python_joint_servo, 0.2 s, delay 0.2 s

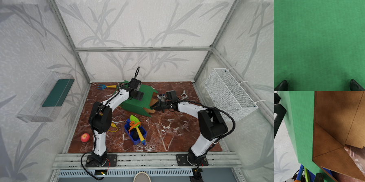R joints 18 100 58 -8 -49 47, 346 -54 116, 16 85 -49, -9 -49 -87, 0. L joints -29 112 93 -35 -2 -2, 454 62 139, 52 -25 -82, -43 -90 0, 83. Camera -133 63 882, 65 0 -76, -1 -100 -1
right.servo_j([0.315, 1.738, 1.006, -0.138, -0.853, 0.826])
right.gripper.move(0.000)
left.servo_j([-0.505, 1.962, 1.621, -0.610, -0.029, -0.041])
left.gripper.move(0.083)

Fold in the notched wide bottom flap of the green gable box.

right.servo_j([0.357, 1.885, 0.923, 0.223, -0.882, 0.955])
left.servo_j([-0.504, 1.962, 1.615, -0.609, -0.028, -0.039])
left.gripper.move(0.085)
